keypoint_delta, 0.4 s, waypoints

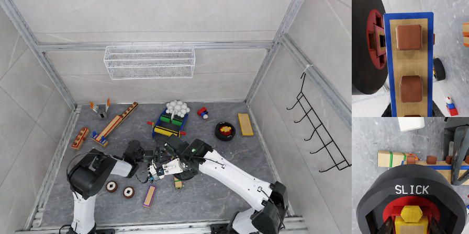R 49 729 301, -4 96 27, -29 -27 92, 39. L 0 789 380, 100 2 4, -3 97 25, 31. Camera 912, 2 79 61, 100 -2 0

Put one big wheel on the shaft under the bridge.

R501509502489489534511510463 L501496499501466492499527507
